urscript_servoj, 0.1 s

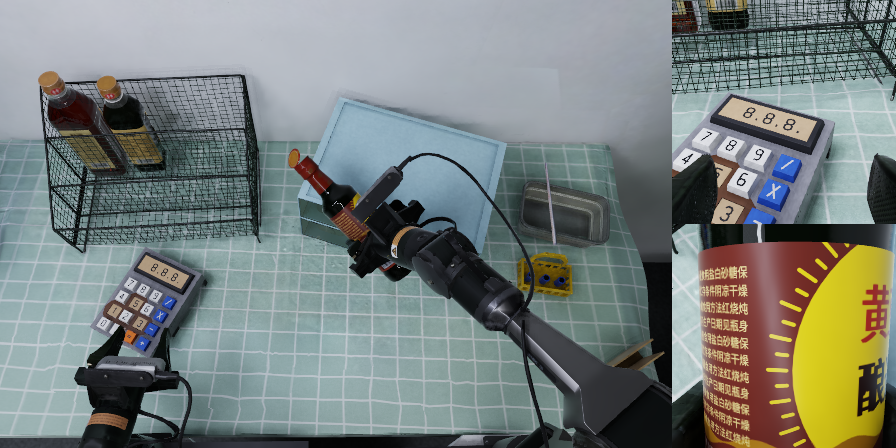R joints 34 86 -62 -4 29 -12, 338 -59 195, 52 36 -78, 72 -68 17, 62. L joints -4 1 1 -3 23 0, 174 290 153, 93 -3 -37, -4 -100 -2, 63. Camera -1 1 937, 43 -1 -90, 0 -100 1
servoj([0.5935, 1.5053, -1.0838, -0.0652, 0.5043, -0.2180]) # right
rq_move(97) # right
servoj([-0.0649, 0.0143, 0.0117, -0.0461, 0.4021, 0.0076]) # left
rq_move(95) # left

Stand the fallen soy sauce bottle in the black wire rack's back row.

servoj([0.6461, 1.3729, -0.8683, -0.0039, 0.1641, -0.2022]) # right
rq_move(200) # right
rq_move(97) # left
